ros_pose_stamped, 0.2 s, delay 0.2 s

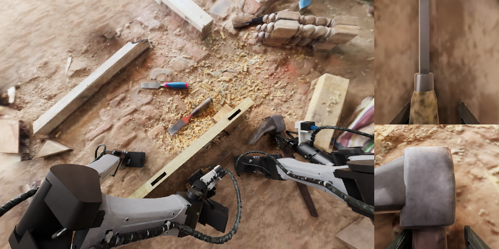R 141 -434 28, 69 22 -69, 27 -96 -3, 62. L -57 -77 14, 30 -33 -90, -75 -66 0, 54. Camera 48 -3 568, 23 3 -97, 4 -100 -2
right_pose: {position: {x: 0.1411, y: -0.4343, z: 0.0282}, orientation: {x: -0.911, y: -0.121, z: -0.387, w: 0.070}}
right_gripper: {position: 0.0617}
left_pose: {position: {x: -0.0571, y: -0.0765, z: 0.0142}, orientation: {x: 0.887, y: -0.400, z: 0.209, w: 0.093}}
left_gripper: {position: 0.0538}

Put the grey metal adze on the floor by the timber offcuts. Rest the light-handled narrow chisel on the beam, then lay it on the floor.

right_pose: {position: {x: 0.1301, y: -0.4345, z: 0.1062}, orientation: {x: -0.917, y: -0.132, z: -0.369, w: 0.069}}
right_gripper: {position: 0.0621}
left_pose: {position: {x: -0.0581, y: -0.0708, z: 0.1002}, orientation: {x: 0.888, y: -0.406, z: 0.199, w: 0.084}}
left_gripper: {position: 0.0539}
